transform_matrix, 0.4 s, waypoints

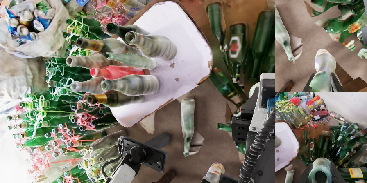R 332 -153 259, 75 12 -65, 16 -99 0, 30. L -52 -53 -58, 39 -14 -91, -22 -97 6, 26. Camera 346 -132 694, -13 49 -86, 16 -85 -50
right matrix: 0.638 0.159 0.754 0.332 0.102 -0.987 0.122 -0.153 0.764 -0.001 -0.646 0.259; gripper: 0.030
left matrix: 0.895 -0.223 0.386 -0.052 -0.182 -0.973 -0.141 -0.053 0.408 0.056 -0.912 -0.058; gripper: 0.026

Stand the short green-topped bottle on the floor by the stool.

right matrix: 0.638 0.159 0.753 0.332 0.102 -0.987 0.122 -0.153 0.763 -0.001 -0.646 0.259; gripper: 0.025
left matrix: 0.885 -0.224 0.408 -0.044 -0.205 -0.975 -0.089 -0.033 0.418 -0.005 -0.908 -0.078; gripper: 0.000
